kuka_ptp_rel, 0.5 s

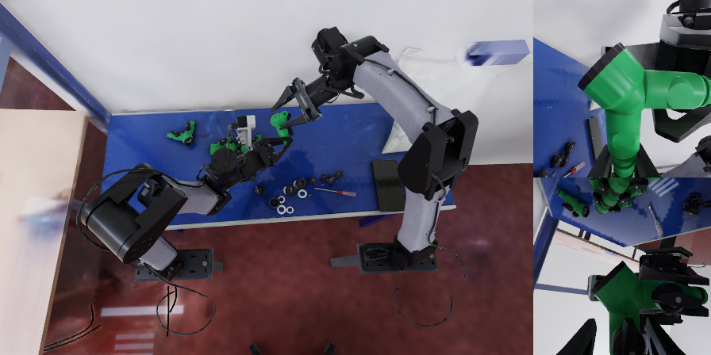R joints 25 121 112 -71 -59 82, 333 10 218, -29 82 -49, -84 -47 -29, 47. L joints -41 99 26 72 18 -76, 287 -7 172, 51 -86 -2, -21 -15 97, 20. Camera -19 53 802, 32 -1 -95, -3 -100 0

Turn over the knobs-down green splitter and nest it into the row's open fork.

R: PTP_REL {A1 0.04, A2 -0.01, A3 -0.23, A4 0.03, A5 -0.01, A6 0.11}
R: GRIP(0.0)
L: PTP_REL {A1 0.01, A2 -0.01, A3 0.05, A4 -0.05, A5 -0.68, A6 -0.02}
L: GRIP(0.0)
